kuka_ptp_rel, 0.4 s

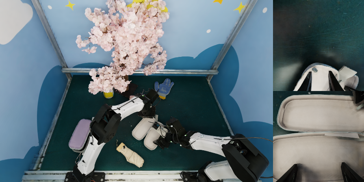R joints 40 81 25 2 -13 -17, 226 -92 19, 33 52 -79, 84 -54 -1, 79. L joints -42 128 102 -46 4 -33, 356 -44 42, 16 -26 -95, -18 -96 23, 28. Camera -122 67 891, 63 -3 -78, -1 -100 3

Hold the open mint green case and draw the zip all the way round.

R: GRIP(80.1)
L: PTP_REL {A1 -0.05, A2 0.33, A3 0.52, A4 -0.57, A5 -0.06, A6 -0.11}
L: GRIP(28.5)
